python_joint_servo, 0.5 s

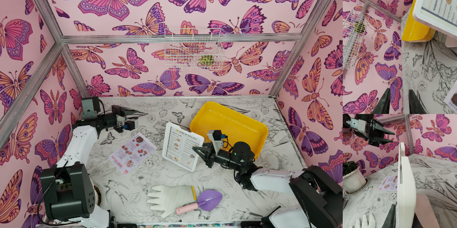R joints 31 83 23 54 -30 11, 285 -37 185, 48 87 -10, 83 -49 -27, 12. L joints 8 90 68 -21 59 101, 403 213 252, 48 -80 -35, -57 2 -82, 25. Camera -113 71 911, 62 -1 -79, -2 -100 0
right.servo_j([0.545, 1.454, 0.398, 0.943, -0.530, 0.200])
right.gripper.move(0.012)
left.servo_j([0.132, 1.568, 1.187, -0.372, 1.025, 1.758])
left.gripper.move(0.025)

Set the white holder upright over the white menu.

right.servo_j([0.535, 1.611, 0.346, 1.152, -0.542, 0.213])
right.gripper.move(0.000)
